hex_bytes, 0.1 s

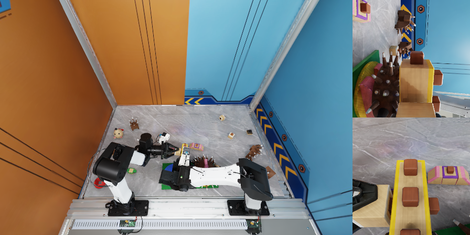R 35 747 339, 8 49 87, 99 9 -14, 31. L -1 751 387, 99 11 3, 11 -99 1, 31. Camera 884, 0 76 65, 100 1 0

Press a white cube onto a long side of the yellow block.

80A8008038018167FBFFF7DE8038298027D4805FFF
